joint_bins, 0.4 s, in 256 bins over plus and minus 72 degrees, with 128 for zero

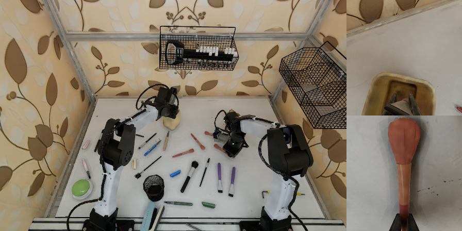R joints 13 112 73 -53 0 -34, 331 -230 17, -4 -1 -100, 74 -68 -2, 8. L joints -24 126 102 -20 1 -1, 543 63 115, 64 -29 -71, -41 -91 1, 15. Camera -141 44 857, 66 1 -75, 1 -100 -1

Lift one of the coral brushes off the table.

129 120 131 134 107 134 0 128 128 129 127 129 129 88
